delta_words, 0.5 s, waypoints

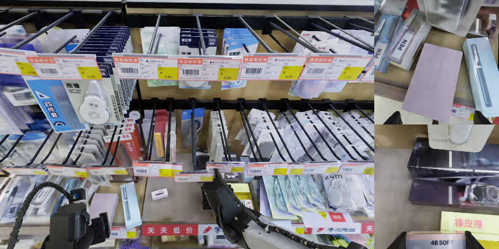R 104 660 356, -6 59 81, 100 -1 8, 58. L -270 619 225, -18 71 68, 97 0 26, 73. Camera 737, 1 70 72, 100 -2 0

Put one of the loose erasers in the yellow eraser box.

R right 85 up 7 away 1 tipaway 5 cw 2 tipleft 1 close 5 L right 0 tipaway 0 open 1
